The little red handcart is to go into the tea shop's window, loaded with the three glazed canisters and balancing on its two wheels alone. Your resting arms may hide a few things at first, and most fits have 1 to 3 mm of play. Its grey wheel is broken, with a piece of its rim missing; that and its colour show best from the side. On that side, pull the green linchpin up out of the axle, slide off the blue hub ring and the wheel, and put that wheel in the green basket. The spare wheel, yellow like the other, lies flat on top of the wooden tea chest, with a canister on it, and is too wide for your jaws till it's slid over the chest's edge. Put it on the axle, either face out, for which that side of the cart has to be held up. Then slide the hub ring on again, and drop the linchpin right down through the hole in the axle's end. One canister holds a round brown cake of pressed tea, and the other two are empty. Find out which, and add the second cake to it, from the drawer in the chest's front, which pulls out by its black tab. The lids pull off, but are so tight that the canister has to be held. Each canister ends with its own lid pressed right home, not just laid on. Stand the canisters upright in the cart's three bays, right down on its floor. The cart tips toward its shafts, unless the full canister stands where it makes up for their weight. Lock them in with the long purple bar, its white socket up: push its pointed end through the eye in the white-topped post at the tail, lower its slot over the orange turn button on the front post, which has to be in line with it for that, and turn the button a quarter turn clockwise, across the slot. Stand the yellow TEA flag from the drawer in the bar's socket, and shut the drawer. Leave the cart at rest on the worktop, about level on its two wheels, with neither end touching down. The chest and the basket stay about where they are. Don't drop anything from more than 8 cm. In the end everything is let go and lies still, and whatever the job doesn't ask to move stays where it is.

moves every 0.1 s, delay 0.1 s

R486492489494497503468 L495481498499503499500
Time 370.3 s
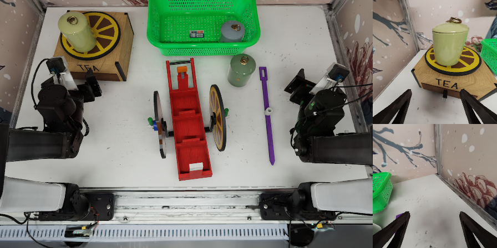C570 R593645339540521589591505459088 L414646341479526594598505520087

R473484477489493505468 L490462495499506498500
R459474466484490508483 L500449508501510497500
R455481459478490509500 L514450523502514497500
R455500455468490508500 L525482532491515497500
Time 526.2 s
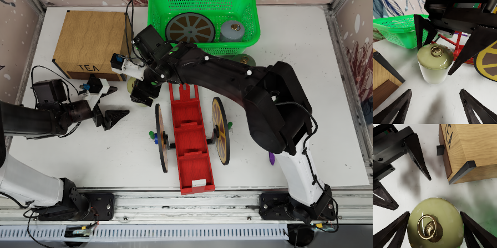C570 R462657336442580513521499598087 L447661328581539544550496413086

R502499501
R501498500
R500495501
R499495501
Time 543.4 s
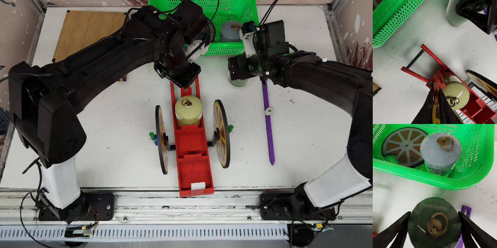C570 R543656357483579559596498529080 L496642333520598509576490436008

L494500504500447506493
L495501505500447507493
L495502506500451506493
L494503504499455506493
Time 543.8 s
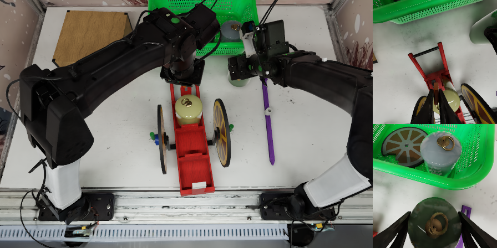C570 R543656357484579559596498529080 L497642332506598518599497484008

L492503501499468505493
L492503500499479504493
R501489495 L492504499499489503493
R501478491 L494503500499494503493
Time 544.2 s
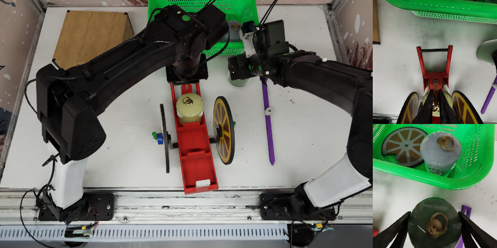C570 R543656357484579559596498529080 L497641333499598519599498513008

R497467487501498500490 L495503500499496503519
R492456484503495500490 L496503500499497503519
R473442485508486502490 L496489498500499502516
R456428490513477504490 L496478494500501502500
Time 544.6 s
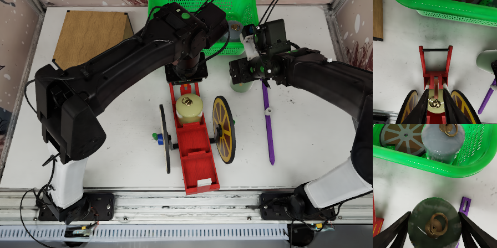C570 R544655350485584551595499530080 L497640332498598518599498517025

R442418494517469506490 L483479490505512494540
R436415494519465508490 L471484486509521486540
R435417491518463508490 L460490484513530478540
R436420487517462508490 L465483496519534470523
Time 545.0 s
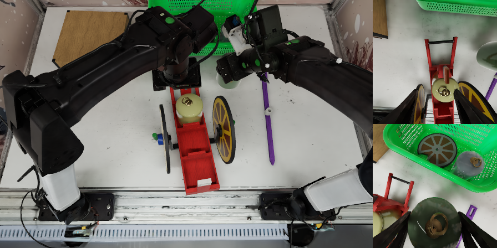C570 R529640346469581550584499554080 L489637325504598517600495508068

R433423488517462508490 L476483507524538466514
R431427490516462508490 L482488505525541466500
R427440500514466507490 L483495508528543469500
R425456508511470506490 L481498511531543471500
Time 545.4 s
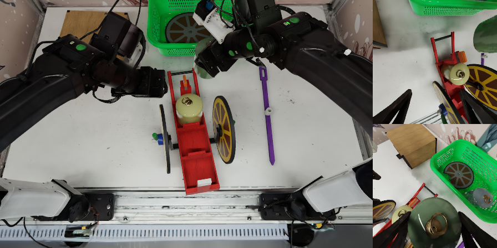C570 R510622344449575543562496579080 L472635322538589524592466480086

R425479509508475504490 L478508516538540477500
R426494506505478503490 L476517518544537482500
R434511495503481502490 L474526513548532488500
R441521488501484502490 L473528512551528491500
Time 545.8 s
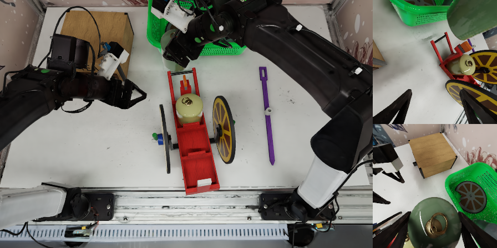C570 R488622347442575531543495590080 L459645324563572529574456449086

R448528482501486502490 L473528511550524493500
R448528484501487502490 L473528511549522494500
R448525487502488504490 L477521510545520496500
R448521491503488505490 L481514508543518497500
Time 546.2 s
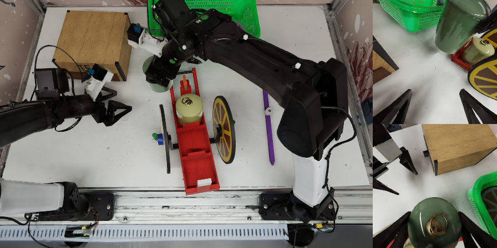C570 R475641340446582517531501595080 L447659326573556539562470427086

R456514496505490507490 L491500506535515498500
R463507500506492508490 L499493502526511499500
R472500504507494510490 L504489499518509499500
R478497507508495511490 L505492497512506499500
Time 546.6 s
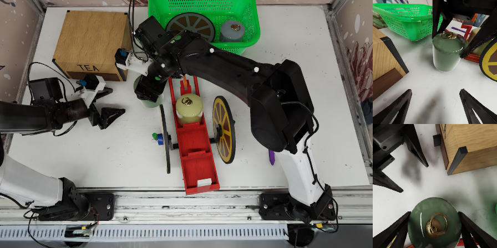C570 R467655336449585509525504597080 L443663329578544545554489417086

R481499506507496510490 L504496495509505499500
R484504503506496509490 L503497495507504499500
R488503501504496507490 L502498496505503499500
R490503499503496505490 L501499498503502499500
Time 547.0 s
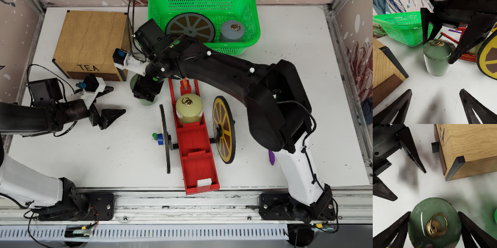C570 R464656338444582513524501597080 L444661328580541544551494414086

R493503497502496503490
R494503496502496503490
R493502496502496503490 L499503499
R494503496501496503490 L499503499
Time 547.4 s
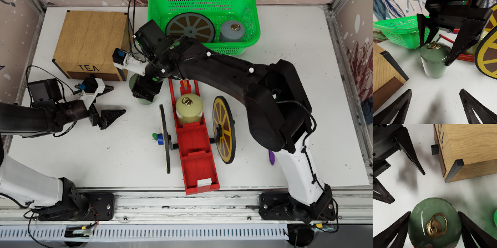C570 R463656339443581514524500597080 L444661328581539545549497413086

R495502496500497502490 L500502499
R497502495
R497502495
R498502495
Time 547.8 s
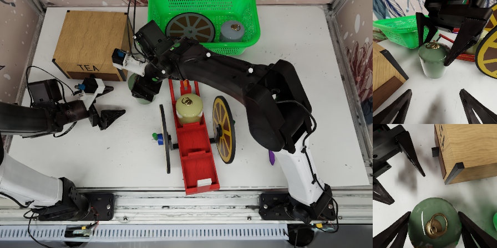C570 R462656339441579514522499597080 L444661328581539545549497413086

R499502495
R499502495
R500502495
R500502496
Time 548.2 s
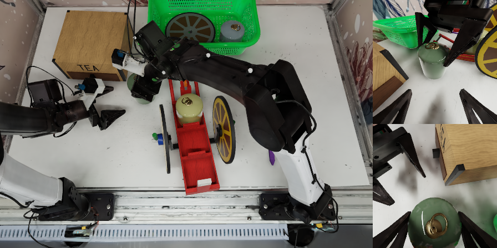C570 R462656339440579514522499598080 L444661328581539544549497413086

R501501497 L510503507502499495500
R502499499 L520506514506499490500
R502499499 L528507521509499486500
R502499499 L529498527513500486500
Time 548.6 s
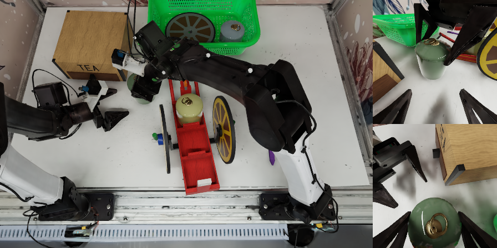C570 R462656339440579514521498598080 L447666328582536544550490414086

R502499499 L519483529517499489500
R502499499 L516479527514498492500
R502499499 L514483523510497495500
R502499499 L514486522508498497500
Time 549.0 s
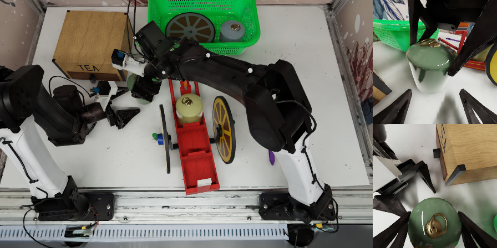C570 R462656339440579514521498598080 L455668332586524545548491413086

R502499500 L511490521507497499500
R502499500 L505492517506496500500
R502500502 L504494515505496500500
R501500503 L504495514505497500500
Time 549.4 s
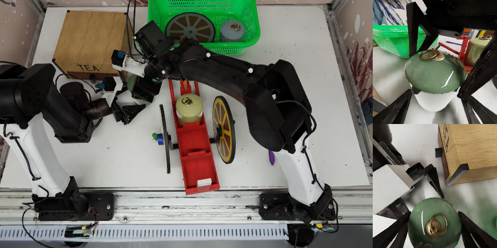C570 R462656338440579512520500598080 L459667335587521545548492412086

R501500503 L506496514505497500500
R501500503 L507496514505497501500
R501500503 L507496514505497501500
R501500503 L504495513505497501500
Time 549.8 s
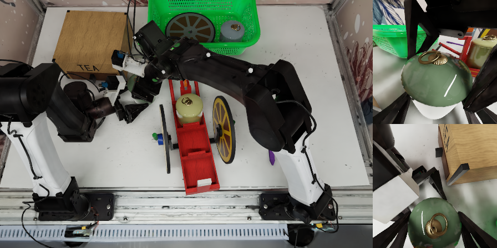C570 R462656338440579512520500598080 L461667337586521546548492413086

R501500503 L501495512505497500500
R501500503 L499495511504497500500
R500500502 L499495510504498500500
L499495510505498500500
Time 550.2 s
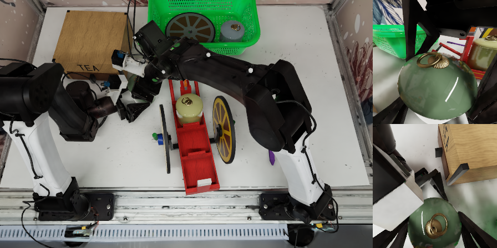C570 R462656338440579512520500598080 L462667337586521546549492413086

L499495509505498500500
L499496507504498501500
L500497505
L500497504
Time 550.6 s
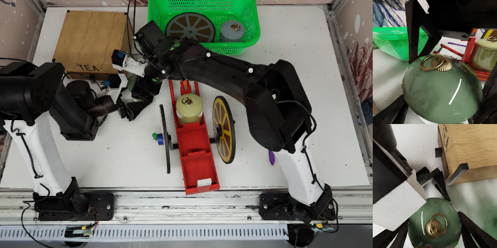C570 R462656338440579512520500598080 L462667339586520547549494413086

L500497503
L499497503
L499497503
L499497503
L499497502
L499497502
L499497502
L499497502
L500498501
L500498501
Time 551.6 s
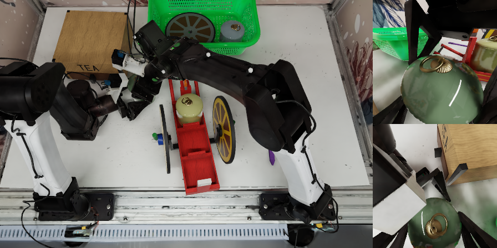C570 R462656338440579512521500598080 L462667339585520548550495413086

L500498501
L500498501
hold
hold
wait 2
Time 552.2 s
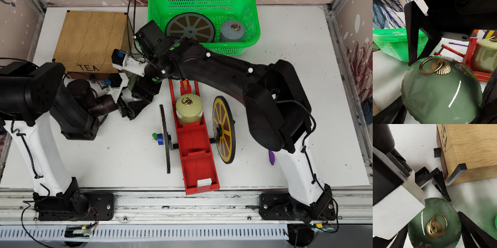C570 R462656338440579513521500598080 L462666340585520548550496413086

hold
L500500499499501499486
L500500499499501499486
L500500500500500499491
L499500500500499500494
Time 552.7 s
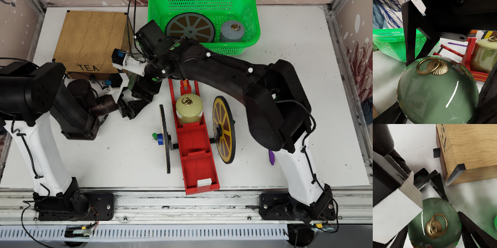C570 R462656339440579513521500598080 L463666339586520547549496413079

L499500500500499500494
L499500500500500500494
R501500499500500500514 L499499500500500499504
R501500499500500500508
R501500499500500500506
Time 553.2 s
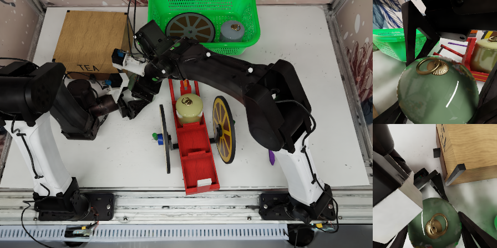C570 R462656338440579513521500598084 L462666340586520548549496413079

hold
hold
hold
L501500498
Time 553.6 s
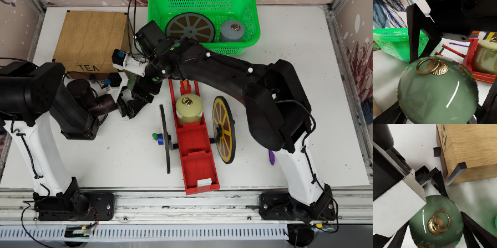C570 R462657338441579513521500598086 L462666340585520549551495414079

L501500498
R498493500 L501502498
R497487501 L501504498
R497487501 L501504498
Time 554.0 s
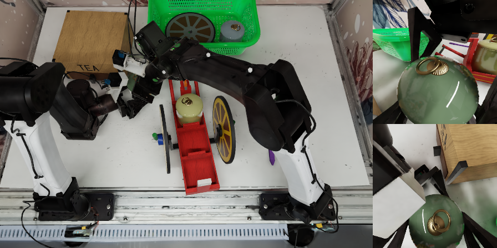C570 R463657338441580513521500598086 L462666340585520549551495414079

R496487501 L502504498
R496488502 L501504498
R496488502 L501504498
R496490502 L501504498
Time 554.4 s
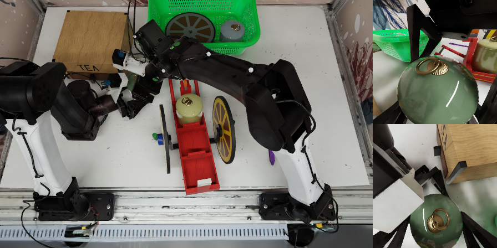C570 R463656338441580512521500598086 L462666340585519549550497414079

R497494500 L501504498
R498497499 L501504499
R499498499 L501504498
R499498499 L501504498
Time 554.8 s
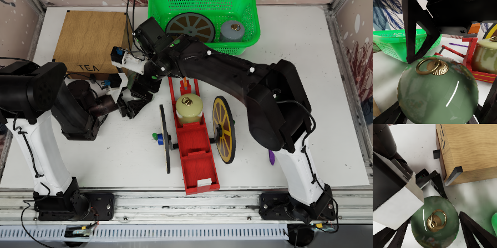C570 R462654339441580513521500598086 L462666340585519549550497413079

R498498499 L501504498
R499498500 L500504498
R499498500 L500504498
R499498500 L500504498
R499498500 L500503498
R499498500 L500503498
R499498500 L500503498
R500498501 L500503498
L500503498
L500503498
L500503498
L500503499
L500503499
L500503499
L500503498
L500503499
L500503499
L500503499
R498497503 L500504499
R497495505 L500505499
R497496504 L500505499
R500502501 L500505499
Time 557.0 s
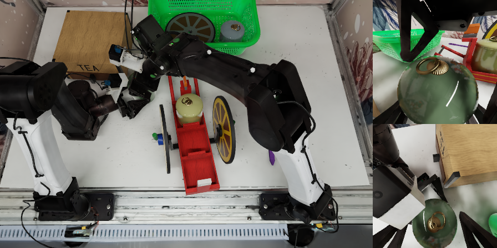C570 R461652340439578514521498598086 L462667340586518548550497413079

R503511498497500497500 L500505499
R504512497497500497500 L500505499
R504512498497500497500 L500505499
R503512498497500497500 L500505499
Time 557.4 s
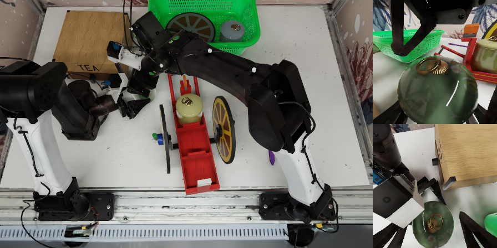C570 R460650340439577515521498598086 L462667340586518548549497413079

R503511498497500497500 L500505499
R502511499498500498500 L500505499
R502511499 L500505499
R501511499 L500505499
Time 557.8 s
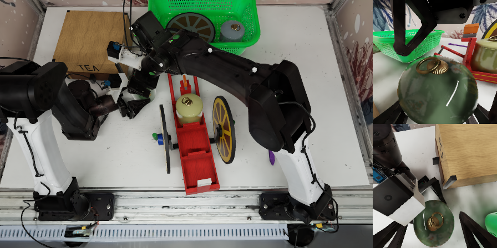C570 R461650340439578514521498598086 L462667340586518548549497413079

R501511500 L500505499
R501510500 L500505499
R501506500 L500505499
L500505499
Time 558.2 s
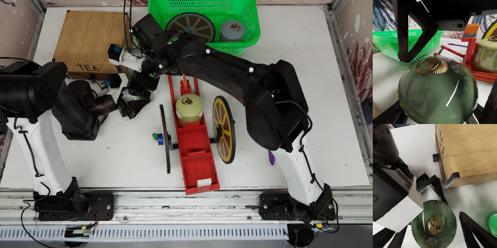C570 R461653339440579513521500598086 L462667340586518548549497413079

L500505499
L500505499
R501500500 L500505499
L500505499
R500500500500500500483 L500505499
R500500500500500500483 L500505499
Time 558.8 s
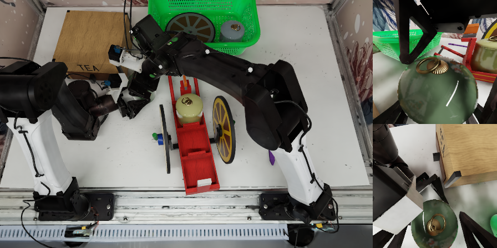C570 R461654339441579513521500598083 L462667340586518548549497413079

R500499500501500500490 L500505499
R500499501501500500491 L500505499
R500499501501500500491 L500505499
L500505499
L500505499
L500505499
L500505499
R500492501 L500505499
R500486501 L500505499
R500479501 L500505499
R500472501 L500505499
R500473501 L500505499
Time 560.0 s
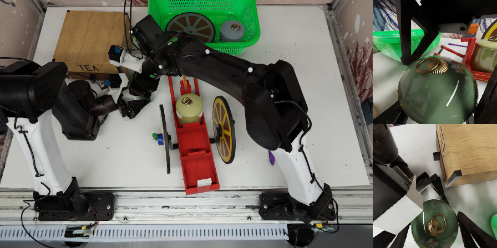C570 R461654339441580512521501598080 L463667340586518547549497413079

R498473502 L498505500
R497473503502499503490 L497505501498498501500
R496473503503499503490 L496505501498498501500
R496473503503498503490 L496505502498497501500
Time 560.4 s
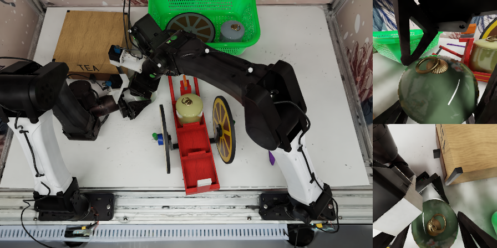C570 R462653338443582512522502598080 L463667339587518546547497412079

R495473503503498504490 L496505502498497501500
R496474503503498504490 L496505502498497501500
R495475503504498505490 L495505502497497501500
R494477503504498505490 L495506502496497501500
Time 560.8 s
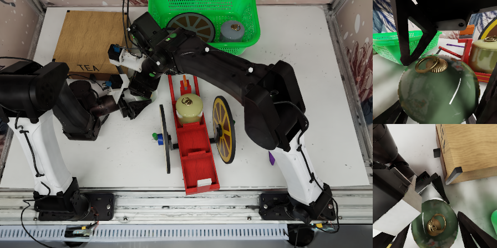C570 R462653338444583511522503597080 L464666339587517546547499412079

R494478503504498505490 L495507502496497501500
R493479503505498505490 L495507502495496500500
R496488502503500503490 L495505503497496500500
R499504500 L496504502498497501500
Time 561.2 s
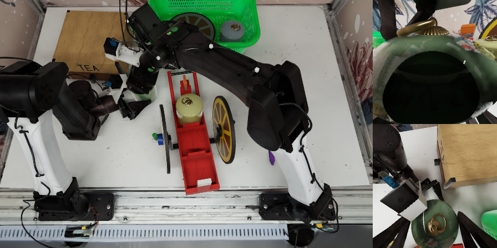C570 R461645339441580513519498598080 L463667339587518546547497412079

R498511499497502500490 L497504502498497501500
R498511498 L497504502498497501500
R498511498 L498504502498497501500
R498511498 L498504502498497501500
R498510499 L498504502498497501500
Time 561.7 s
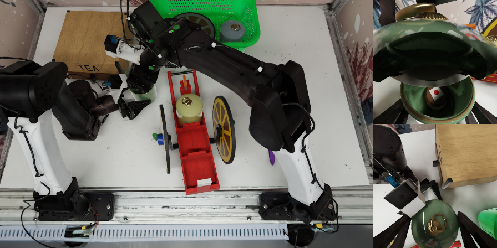C570 R461645340440579513520498598080 L463667339587518546547497412079

R499508499 L498504502498497501500
R499507499 L498504502498497501500
R499507499 L498504502498497501500
R499507500 L498504501498497501500
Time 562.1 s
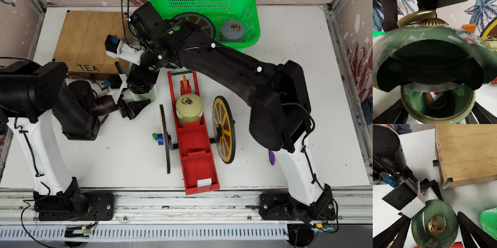C570 R461645340440579513521500598080 L463667339587518546547497412079

R499507500 L498504501498498501500
R499506500 L498504501498498501500
R499506500 L498504501498498501500
R499506500 L498504502498498501500
R500504499 L498503502498498501500
R501502499 L498503502498498501500
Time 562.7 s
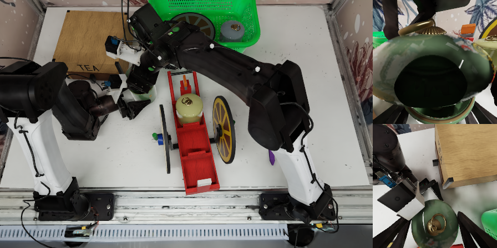C570 R461646340440579513521500598080 L463667339587518546547497412079

L499503501498498501500
L499504502498498501500
R510498497 L498503502498498501500
R519495495501499499490 L499503502498498501500
R524485493 L499503501
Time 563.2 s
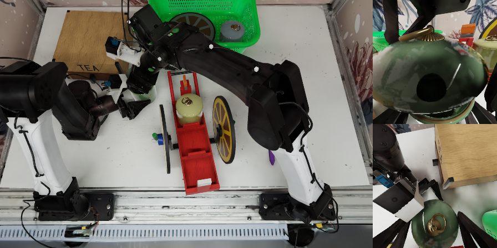C570 R461648340440579513521500598080 L463667339587518546547497412079

R526465495 L499503502498498501500
R525453498 L498504502498497501500
R524455497 L498503502498497501500
R522467498 L498503502498497501500
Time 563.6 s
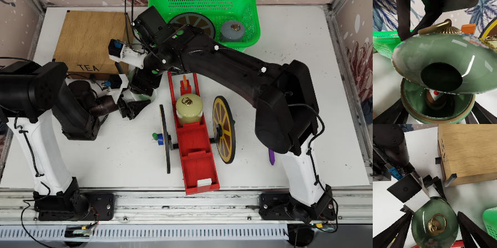C570 R463646338440579512520500598080 L463667339587518546547497412079

R519477499 L498504502498497501500
R516481499 L498503502498497501500
R515481499 L498503502498497501500
R514480500 L498503502498497501500
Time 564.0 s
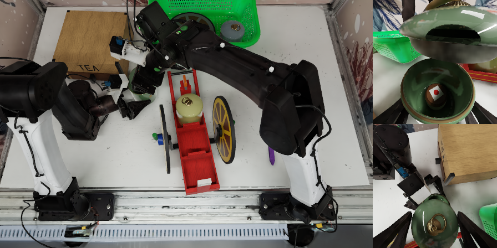C570 R465643337440579512520500598080 L463667339587518546547497412079

R513480501 L498503502498497501500
R512480501 L498503502498497501500
R508483501 L498503502498497501500
R504491499 L498503502498497501500
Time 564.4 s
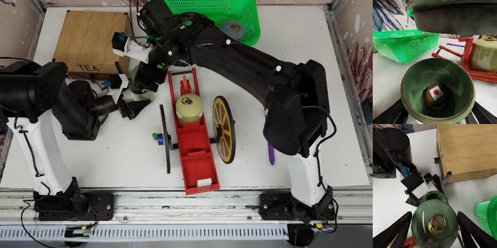C570 R468639338440579513520499598080 L463667339587518546547497412079

R501500498 L498503502498497501500
R500507498 L498504502498497501500
R500507499 L498503502498497501500
R499507500 L498503502498497501500
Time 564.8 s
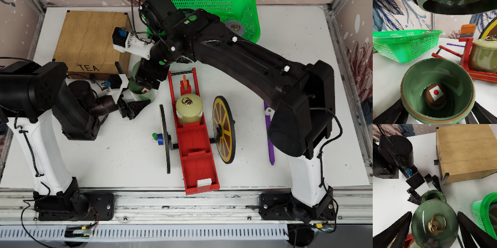C570 R469636337440579513520499598080 L463667339587518546547497412079

R499506500 L498503502498497501500
R499506500 L498504502498497501500
R500506500 L498503502498497501500
R500506501 L498503502498497501500
R500506501 L498503502498497501500
R500506500 L498503502498497501500
R499506500 L498503502498497501500
R499506500 L498503502498497501500
R500505500 L498503502498497501500
R500505500 L498503502498497501500
R500505500 L498503502498497501500
R500505500 L498504502498497501500
R500504500 L498504502498497501500
R500502500 L498503502498497501500
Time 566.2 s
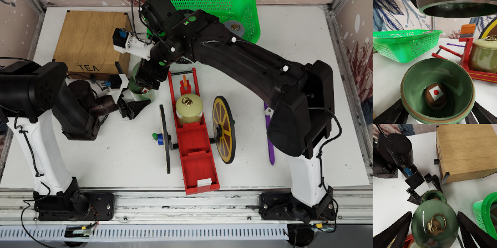C570 R469637337440579513520499598080 L463667339587518546547497412079

L498503502498497501500
L498503502498497501500
L498503502498497501500
L499502501498497501514
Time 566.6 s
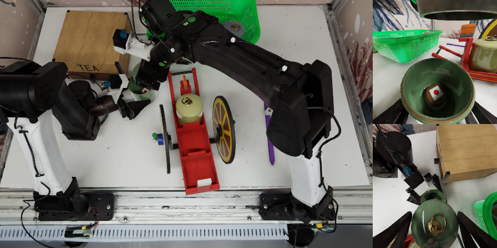C570 R469638337441579513520499598080 L463667339587518546547497412079

L500499500498497501508
L500499500499498501506
L501494502
R514499514500504500490 L501493502
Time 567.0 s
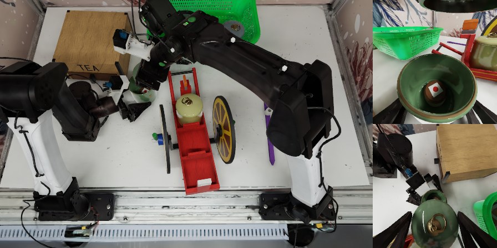C570 R469638337441579513520499598080 L462668339586520546548496412086

R529499528500508500490 L501493502
R543499540500512500490 L496492499
R552498548501515500490 L491491496
R550494545501514500490 L487490494
